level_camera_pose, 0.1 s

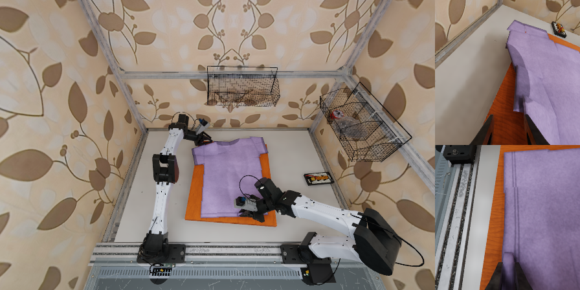R 103 812 266, -70 71 -5, 0 6 100, 12. L -51 793 686, 89 44 11, 25 -26 -93, 32. Camera 913, -1 78 63, 100 1 0
R526703316430571495500506600012 L487698422589544511525474407032

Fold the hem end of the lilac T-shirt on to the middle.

R526703316430571495500506600000 L488693421591541511523475406032
